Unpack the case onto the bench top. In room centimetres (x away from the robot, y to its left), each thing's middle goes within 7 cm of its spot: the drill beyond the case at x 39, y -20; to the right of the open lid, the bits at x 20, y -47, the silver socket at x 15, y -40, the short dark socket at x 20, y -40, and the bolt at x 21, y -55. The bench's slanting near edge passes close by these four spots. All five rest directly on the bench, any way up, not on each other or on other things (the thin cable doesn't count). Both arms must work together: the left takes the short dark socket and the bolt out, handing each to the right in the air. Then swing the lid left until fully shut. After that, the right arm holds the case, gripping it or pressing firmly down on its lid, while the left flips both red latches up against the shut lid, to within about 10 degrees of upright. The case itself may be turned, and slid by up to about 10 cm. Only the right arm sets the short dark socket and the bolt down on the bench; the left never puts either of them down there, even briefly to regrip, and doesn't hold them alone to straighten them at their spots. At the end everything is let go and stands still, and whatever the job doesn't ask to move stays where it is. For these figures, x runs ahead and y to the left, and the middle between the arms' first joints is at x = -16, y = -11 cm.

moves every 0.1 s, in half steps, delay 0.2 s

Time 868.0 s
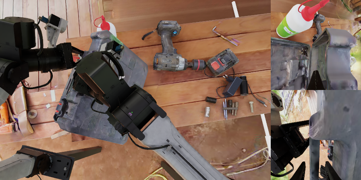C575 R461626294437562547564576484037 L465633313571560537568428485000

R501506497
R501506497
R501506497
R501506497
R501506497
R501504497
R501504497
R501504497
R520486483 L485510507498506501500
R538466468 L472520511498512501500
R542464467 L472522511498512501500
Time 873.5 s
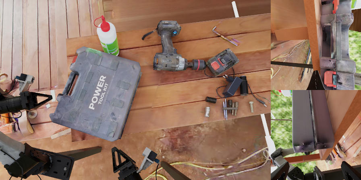C575 R483679242447518583511598486093 L416689291594523526525403494000

R509492510 L519492456478506478500
R509492508 L518492458478506478500
R506494506 L518490458476506478500
R503494503 L517490461476506478500
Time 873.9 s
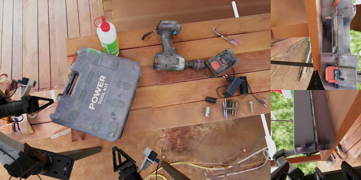C575 R484679243449517584510598486093 L417691287594521526523403494000

R503494501 L516488465479506480500
R502496499 L516486472479506480500
R502496499 L515486474479506480500
L513484477479504482500
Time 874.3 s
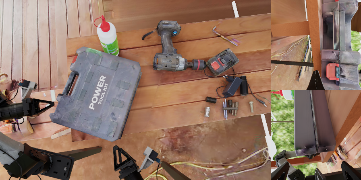C575 R485679243450517585510599486093 L417691286595519525521402495000

L513484477479504482500
L513482477479504482500
L512482479480504484500
L508482485483504487500
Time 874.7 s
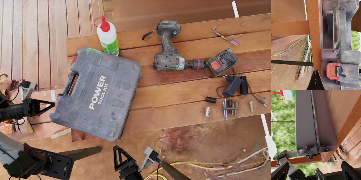C575 R485678243450517585509599486093 L418692284595518524519402497000

L505484490488502489500
L503488495491500492500
L499494498
L500496500
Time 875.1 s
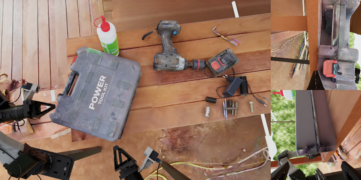C575 R485678243450517585509599486093 L419690282597514522514401503000

hold
hold
hold
R488502515501504502500
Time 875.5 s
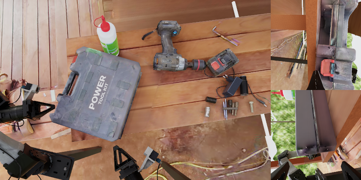C575 R485678243450516585509599486093 L419689282597513522513401504000

R478506530501508504500
R473510539501510504500
R478524535500508500500
R489540518499504492500
R496546508498502488500
R501542504498502488500
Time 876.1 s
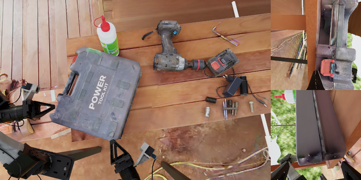C575 R481678248453514587504599487093 L419689282597513522513401504000

R502530506499502492500
R499522509500504494500
R496518514
R493518517501504496500
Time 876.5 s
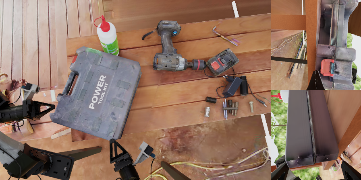C575 R481681249454515587506599486093 L419689282597513522513401504000

R493520517501504496500
R491520518501504496500
R490520516501504496500
R493520511
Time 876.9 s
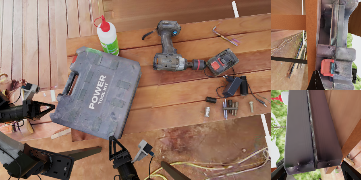C575 R480681252456514589504599486093 L419689282597513522513401504000

R496518506500502494493
R499520503500500494493
R501518502500500494494
R501518502500500494494
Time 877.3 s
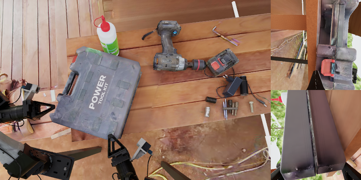C575 R479681253456514589503599486093 L419689282597514522513401504000

R501518502500500494494
R501518502500500494504
R501518502500500494500
R500518500497500492500
R500518500497500492500
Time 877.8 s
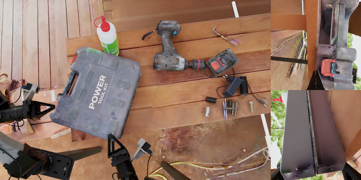C575 R479681253457512589502599487092 L419690282597514522513401504000

R500518500497500492500
R502518499497500492500
R504516499497498492500
R504516499497498492500
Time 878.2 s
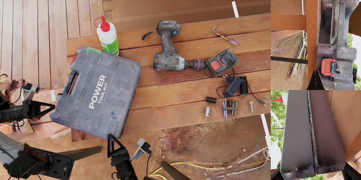C575 R478681253457512590502599488092 L419690282597514522513401504000

R503516497497498492500
R503516497497498492500
R504516499497498492500
R504516499497498492500
R503516497497498492500
R504516499497498492500 L522502497503502501500
R504514499498500494500 L546504493503504501500
R504514499498500494500 L550504492
R504514499498500494500 L542504494
R504512499498500494500 L523504501
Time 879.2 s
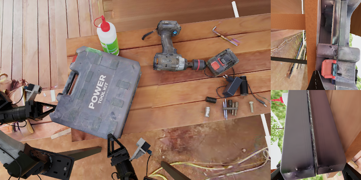C575 R478681253457512590502599488092 L425689280597513519512401505000

R504512499498500494500 L512502504506496504500
R504512499498500494500 L508490504
R504514499498500494500 L506478504
R504514499498500494500 L503476503
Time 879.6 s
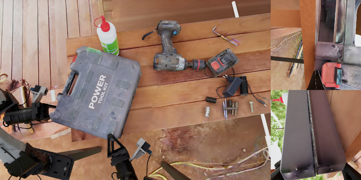C575 R478681253457512590502599488092 L428690280597514520514401503000

R504512499498500494500 L501472504
R504512499498500494500 L495474504492500494500
R504512499498500494500 L489474506489500491500
R504512499498500494500 L483468506489500491500
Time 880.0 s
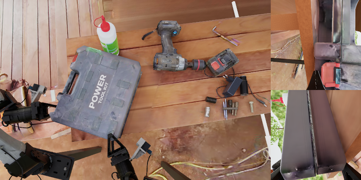C575 R478681254457512590502599488092 L427689281596517521518402498000

R503512497498500494500 L478464505488500489500
R504512499498500494500 L478456505487498494500
R503512497498500494500 L480450502489500499500
R503512497498500494500 L485446501491502503500
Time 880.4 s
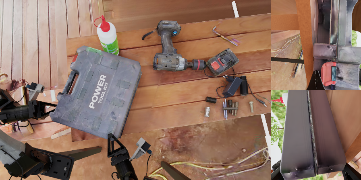C575 R478681254457512590502599488092 L424687282596517521517401500000

R504512499498500494500 L491444499489502506500
R504512499498500494500 L502456493487502506500
R503512497498500494500 L511464488488502508500
R503512497498500494500 L518476484487502504500
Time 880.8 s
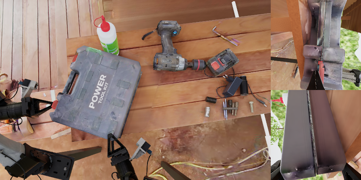C575 R478681254457512590502599488092 L422680284595521522522402500000

R504512499498500494500 L518488486490504501500
R503512497498500494500 L520498489492504501500
R503512497498500494500 L520502491496504499500
R503512497498500494500 L518502492
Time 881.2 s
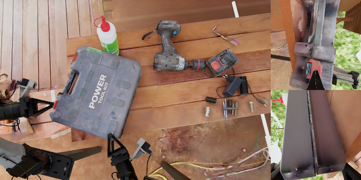C575 R478681254457512590502599488092 L424677282595523521523403505000

R504512499498500494500 L512502498
R503512497498500494500 L509500497
R503512497498500494500 L509500497
R503512497498500494500 L509500497
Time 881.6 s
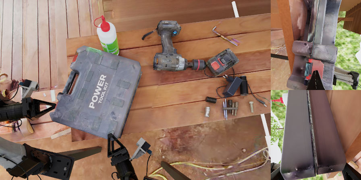C575 R479681254457512590502599488092 L426677281595524522523403505000

R503512497498500494500 L509500495
R503512497498500494500 L509500495
R503512497498500494500 L509500495
R503512497498500494500 L509498495
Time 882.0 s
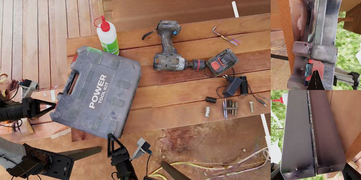C575 R479681254457512590502599488092 L426677281595524522524403505000

R503512497498498494500 L506498494
R501512497498498494500 L506500492
R501512497498498494500 L504500492
R501512497498498494500 L504500492
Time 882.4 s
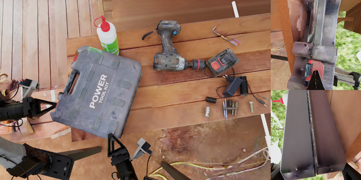C575 R479681254458512590502599488092 L426677282595524522524403504000

R501512497498498494500 L502500493
R501512497498498494500 L502500493
R501512497498498494500 L502500493
R501512497498498494500 L502500493
R501512497498498494500 L503500495
R501512497498498494500 L503498495
R501512497498498494500 L503498495
R501512497498498494500 L503498495
R501512497498498494500 L503498495
R501512497498498494500 L503498495
R501512497498498494500 L477502514497502503500
R501512497498498494500 L454504532496502506500
R501512497498498494500 L437506544494504508500
R501512497498498494500 L454510570498498507500
R501512497498498494500 L483510582497494505500
R501512497498498494500 L507510590497492503500
